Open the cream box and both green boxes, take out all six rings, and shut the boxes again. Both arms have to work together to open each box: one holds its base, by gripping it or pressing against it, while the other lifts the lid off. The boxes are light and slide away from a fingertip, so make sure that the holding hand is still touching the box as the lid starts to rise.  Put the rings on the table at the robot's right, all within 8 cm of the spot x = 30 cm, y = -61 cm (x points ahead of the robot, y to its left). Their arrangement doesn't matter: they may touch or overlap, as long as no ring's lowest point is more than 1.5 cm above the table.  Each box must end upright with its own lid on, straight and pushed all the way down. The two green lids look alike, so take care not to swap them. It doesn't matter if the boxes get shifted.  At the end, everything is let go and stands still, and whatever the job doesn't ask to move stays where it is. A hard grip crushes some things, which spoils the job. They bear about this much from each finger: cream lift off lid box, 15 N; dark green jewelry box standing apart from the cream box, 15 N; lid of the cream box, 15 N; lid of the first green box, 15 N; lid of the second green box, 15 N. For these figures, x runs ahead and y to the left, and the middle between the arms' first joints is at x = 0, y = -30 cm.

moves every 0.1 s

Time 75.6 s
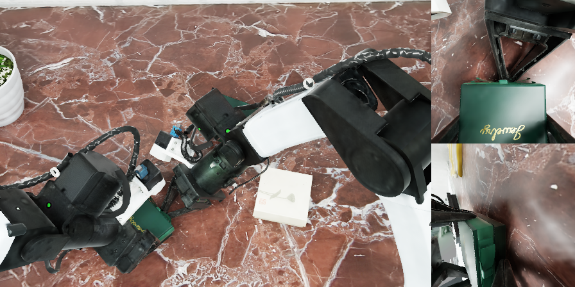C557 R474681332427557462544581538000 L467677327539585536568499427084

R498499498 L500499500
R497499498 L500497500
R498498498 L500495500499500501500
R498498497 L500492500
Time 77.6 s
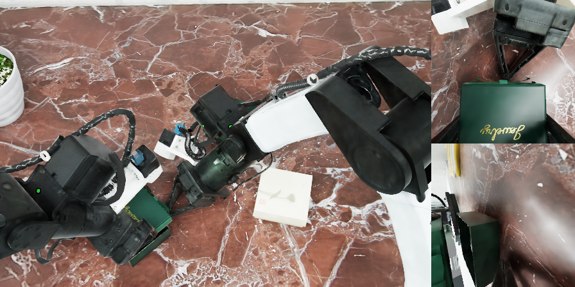C557 R476681333428558462544581538000 L467668327539585536569499427084

R499496500 L501498500
R499496500
R499496500
R499496500
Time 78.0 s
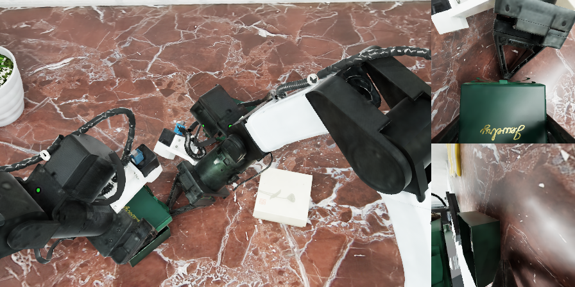C557 R476681333428557462544581538000 L467668326539585536569499428084

R499497500
R499497500
hold
hold
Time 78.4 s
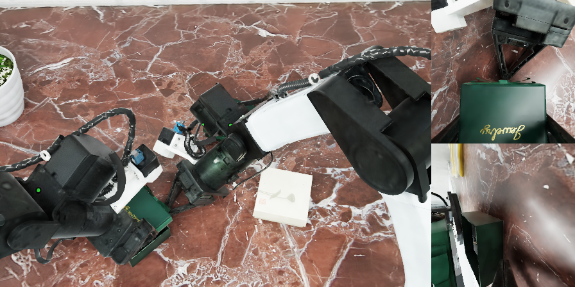C557 R476680333427557462543581539000 L467668326539585536569499428084

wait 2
L492497505
L485494509
R501493501504496499500 L468487518
R502486502508493497500 L455482524
R501473500517486493500 L447484526500506500500
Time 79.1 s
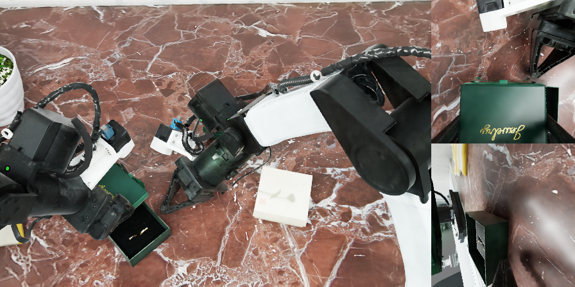C557 R475677334428558461541580543000 L455663336536584541576500434084

R502466497525481488500 L447490522499510500500
R503475491531477484500 L450503517497513500500
R505489484532474480500 L453513517497514500500
R509506482532474477500 L461517515498514499500
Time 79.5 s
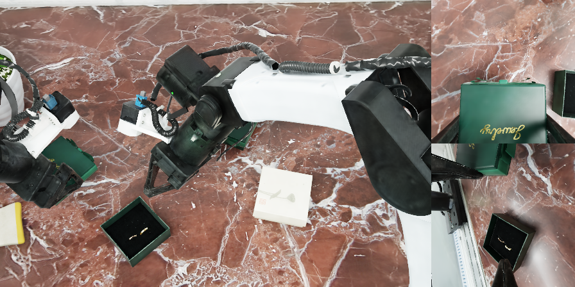C557 R471664333440573467532559574000 L434663346533586540577500436084

R510514484533475475500 L468515514500514497500
R509515486534475476500 L482508510502513497500
R506511489535475477500 L490504508502511497500
R504509493533478480516 L500501502502509497500
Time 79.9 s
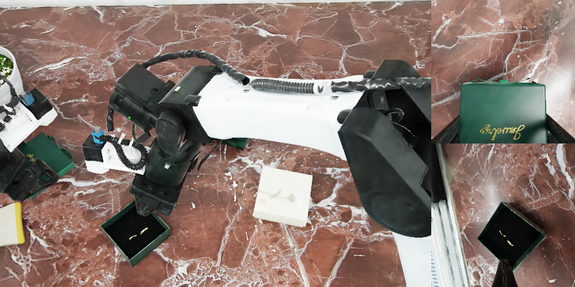C557 R469664326462590480517528595003 L425666350535586537572500431084

R505509497530481482516 L503501500502507496500
R508510502524486485510 L504501497501505496500
R509509505518491487500 L505501497500504496500
R508508508512495490500 L505502497500503496500
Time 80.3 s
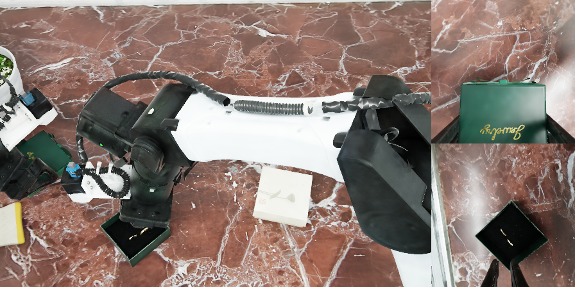C557 R469665323473596494503507600016 L425666351537585537570501429084

R507507508508498493500 L505502497499502496500
R506508506506499494500 L504502497499502497500
R506510504504500494500 L502502497
R506510503503500495500 L501502497
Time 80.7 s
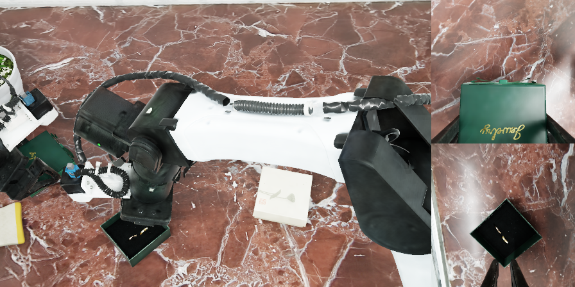C557 R469664325474597498502503600016 L426666351540584537569499427084

R505509502503500495500 L501502497
R504509501502500496500 L501502497
R504508500501500496500 L501502497
R503508499 L501502497
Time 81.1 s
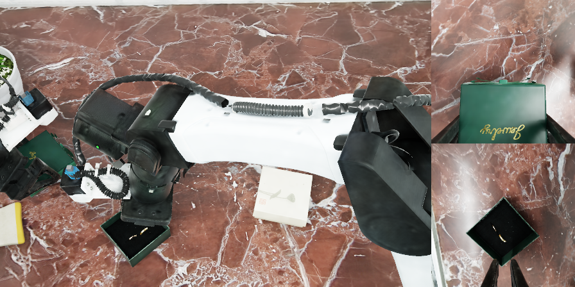C557 R469665325476597501502500600016 L426666351540584537569499427084

R502507500 L500502497
R501506499 L500502497
R500503499 L500502498
L500502498
